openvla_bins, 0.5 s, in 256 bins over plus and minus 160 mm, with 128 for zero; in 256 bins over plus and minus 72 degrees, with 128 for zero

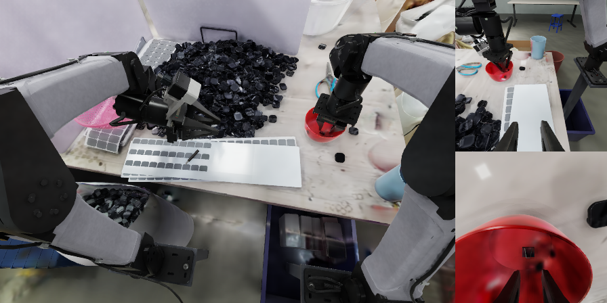R 286 -69 575, 12 46 88, 86 40 -32, 25. L -30 -57 434, 97 22 14, -14 89 -44, 26. Camera 553, -8 -44 -90

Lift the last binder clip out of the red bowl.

128 131 131 126 128 128 68 128 128 128 128 128 128 71
